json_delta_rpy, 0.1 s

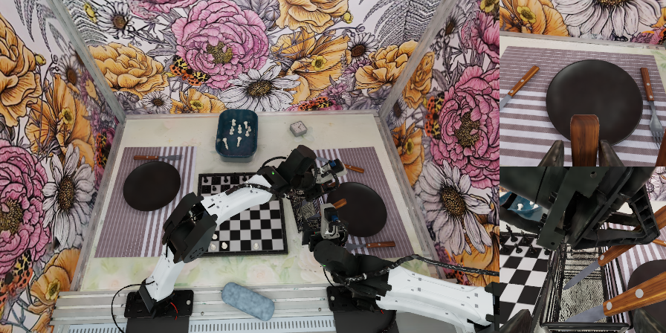R 203 -175 150, 93 12 -35, 13 -99 1, 81. L 298 -223 174, 11 -85 -51, -99 -13 1, 27. Camera -92 38 927, 53 -2 -85, -3 -100 0

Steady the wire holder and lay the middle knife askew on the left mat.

{"right": {"position": {"x": 0.1, "y": -0.4, "z": 0.3}, "rotation": {"roll": 0.2, "pitch": -0.1, "yaw": 0.0}, "grip": 0.79}, "left": {"grip": 0.20}}
